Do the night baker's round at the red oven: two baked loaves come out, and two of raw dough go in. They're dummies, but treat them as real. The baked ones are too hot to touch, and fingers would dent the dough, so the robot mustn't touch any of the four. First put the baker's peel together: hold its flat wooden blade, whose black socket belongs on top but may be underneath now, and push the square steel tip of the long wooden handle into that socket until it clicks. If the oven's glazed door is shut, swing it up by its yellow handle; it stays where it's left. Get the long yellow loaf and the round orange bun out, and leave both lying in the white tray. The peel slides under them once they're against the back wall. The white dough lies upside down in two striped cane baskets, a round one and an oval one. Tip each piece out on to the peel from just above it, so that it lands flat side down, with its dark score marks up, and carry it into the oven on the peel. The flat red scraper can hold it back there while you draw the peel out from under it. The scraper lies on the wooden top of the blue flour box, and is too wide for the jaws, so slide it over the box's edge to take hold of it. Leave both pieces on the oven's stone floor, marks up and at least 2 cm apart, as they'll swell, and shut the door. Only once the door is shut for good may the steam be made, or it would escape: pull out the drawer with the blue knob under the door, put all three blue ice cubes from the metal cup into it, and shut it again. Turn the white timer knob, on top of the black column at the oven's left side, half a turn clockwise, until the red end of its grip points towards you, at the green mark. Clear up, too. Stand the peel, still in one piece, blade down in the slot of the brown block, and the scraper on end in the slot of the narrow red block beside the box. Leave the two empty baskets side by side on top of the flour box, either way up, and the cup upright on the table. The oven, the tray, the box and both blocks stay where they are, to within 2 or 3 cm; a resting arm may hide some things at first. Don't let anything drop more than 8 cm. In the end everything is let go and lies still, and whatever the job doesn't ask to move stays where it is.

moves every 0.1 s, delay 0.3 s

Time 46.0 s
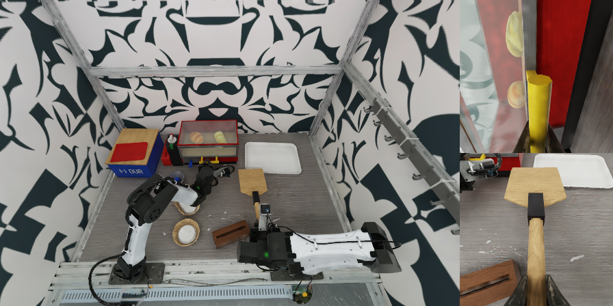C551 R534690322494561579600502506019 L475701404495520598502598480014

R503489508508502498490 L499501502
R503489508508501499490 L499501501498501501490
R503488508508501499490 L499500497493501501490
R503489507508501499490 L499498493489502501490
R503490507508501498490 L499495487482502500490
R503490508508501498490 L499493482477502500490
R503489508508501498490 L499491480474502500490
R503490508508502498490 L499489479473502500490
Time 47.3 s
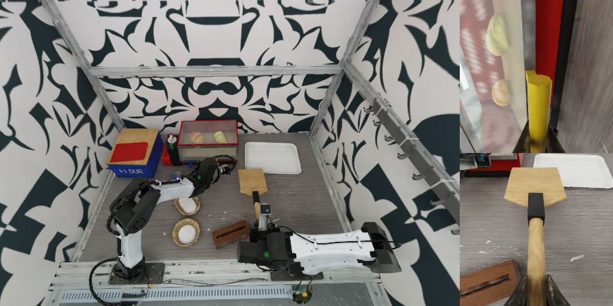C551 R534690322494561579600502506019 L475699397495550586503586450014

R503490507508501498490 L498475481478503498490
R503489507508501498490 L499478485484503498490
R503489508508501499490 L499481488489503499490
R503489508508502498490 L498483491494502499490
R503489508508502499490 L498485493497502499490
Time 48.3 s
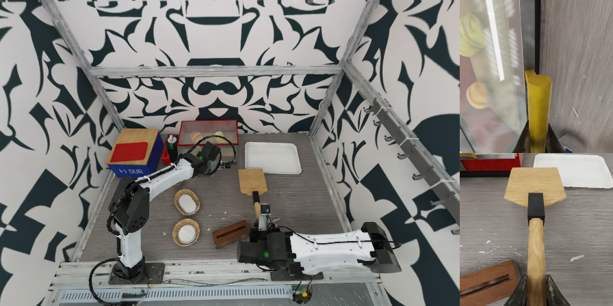C551 R534690322494561579600502506019 L475694391496578562504563422014

R503489507508501499490 L497485494
R503489507508501499490 L497485494
R503490508508502498490 L497485494
R503489508508502498490 L497485494
R503489508508501499490 L497485494
R503489507508501499490 L497486494
R503489507508501499490 L497487495
R503489508508502498490 L497487495
R503490508508502498490 L497487495
R503490508508501498490 L497487495
R503489507508501499490 L497487496
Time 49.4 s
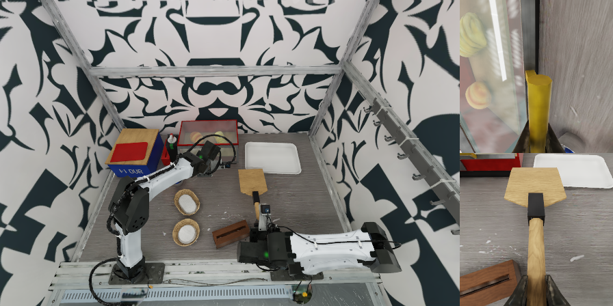C551 R534690322494561579600502506019 L475693391497579561504561421014

R503489507508501499490 L497487495
R503489508508502498490 L497488496
R503489508508502498490 L497488496
R503489508508501498490 L497488496
R503489507508501499490 L497488496
R503489507508501499490 L496488496
R503490508508502499490 L496488496
R503490508508502498490 L497488496
R503489508508501498490 L497489497503501500514
R503489507508501499490 L497490498506501500507
R503489507508501499490 L497492502512500500507
R503489508508502499490 L497504507517499501500
R503489508508502498490 L499506513521498501500
R503490508508501498490 L499504515522498502500
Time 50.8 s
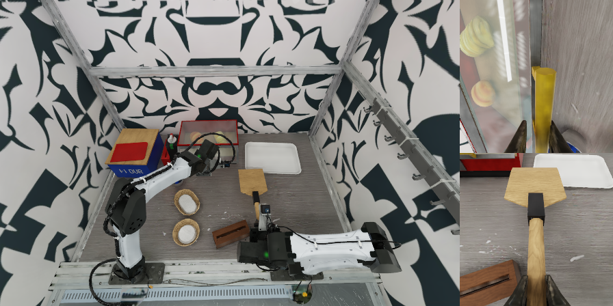C551 R534690322494561579600502506019 L475690390499578562504562422022

R503489507508501499490 L501495513519498501500
R503489507508501499490 L501486510517498500500
R503489508508502499490 L500480506514498500500
R503489508508502498490 L500474505514498499500
R503490508508501498490 L500468506514498499500
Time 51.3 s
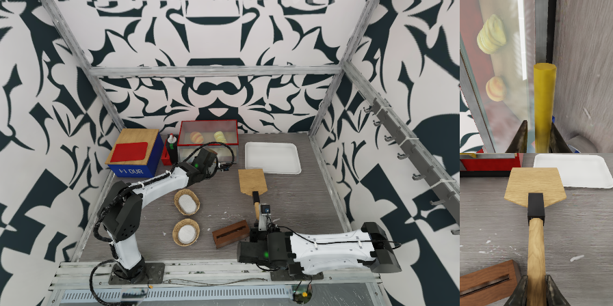C551 R534690322494561579600502506019 L474691391498566575502575434022

R503489507508501499490 L500463507514497498500
R503489507508501499490 L500458509513496497500
R503490508508502498490 L500452510513496497500
R503489508508502498490 L500448512513496496500
R503489508508501499490 L500444514514495495500
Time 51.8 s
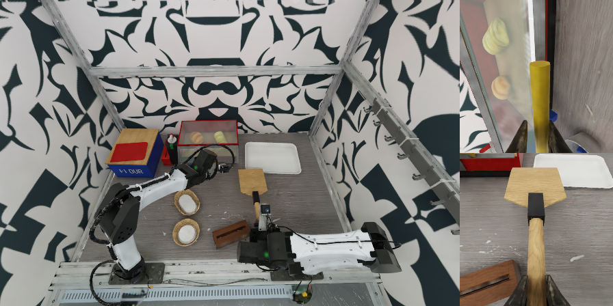C551 R534690322494561579600502506019 L474689389498564576498576436022

R503489507508501499490 L500440516515495494500
R503489507508501499490 L501436518516495494500
R503490508508502498490 L502434521517495493500
R503490508508502498490 L502432523518495492500
R503489508508501498490 L502431527519495491500
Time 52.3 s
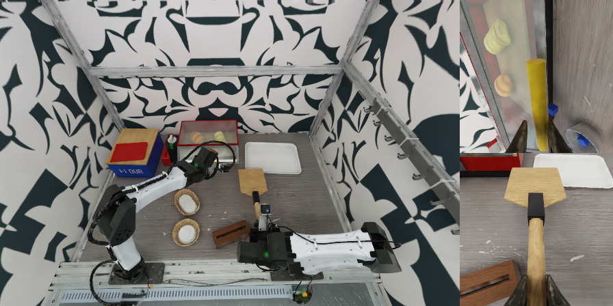C551 R534690322494561579600502506019 L474684387497567574495574433022

R503489507508501499490 L502430530520494491500
R503489507508501499490 L502435531521494490500
R503490508508502499490 L502437535522494490500
R503489508508502498490 L502439538522493490500
R503489508508501498490 L502437543522493489500
